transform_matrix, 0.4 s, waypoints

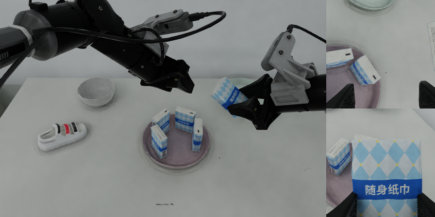R 368 -133 199, 50 63 -59, 83 -54 13, 48. L 393 -4 219, 21 -64 -74, -59 -68 43, 56. Camera 15 26 527, 71 0 -70, 0 -100 0
right matrix: 0.241 0.829 0.504 0.368 0.558 -0.543 0.627 -0.133 0.794 0.130 -0.594 0.199; gripper: 0.048
left matrix: 0.778 -0.591 0.213 0.393 -0.345 -0.685 -0.642 -0.004 0.525 0.426 -0.737 0.219; gripper: 0.056

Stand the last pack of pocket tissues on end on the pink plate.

right matrix: 0.173 0.840 0.514 0.350 0.473 -0.529 0.704 -0.122 0.864 0.122 -0.489 0.226; gripper: 0.028
left matrix: 0.848 -0.509 0.145 0.364 -0.219 -0.586 -0.780 -0.020 0.482 0.630 -0.608 0.274; gripper: 0.054
